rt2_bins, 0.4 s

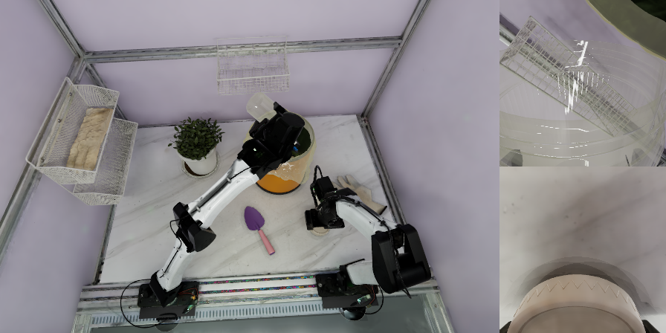R 205 -247 25, 1 4 -100, 0 -100 -4, 79. L 458 -60 369, 96 8 -25, -23 72 -66, 77. Camera -90 11 983, 51 -1 -86, -5 -100 -2

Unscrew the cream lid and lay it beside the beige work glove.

0 127 127 127 128 128 128 155 128 128 128 128 128 128 160
